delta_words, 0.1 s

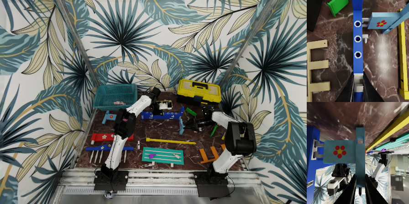R 239 774 410, -87 50 1, 0 1 -100, 20. L 84 795 531, 51 86 0, -1 1 -100, 18. Camera 893, 2 78 63, 100 -2 0

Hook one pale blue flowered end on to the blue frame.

R right 1 up 2 away 2 tipaway 0 close 20 L right 0 close 18
